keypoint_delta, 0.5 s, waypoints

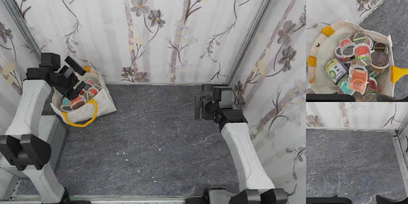R 246 665 465, -2 67 74, 100 -1 4, 74. L -379 640 568, 13 79 60, 74 33 -58, 73. Camera 895, 1 78 62, 100 -2 0

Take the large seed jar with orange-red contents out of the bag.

L489557536500512465523516491
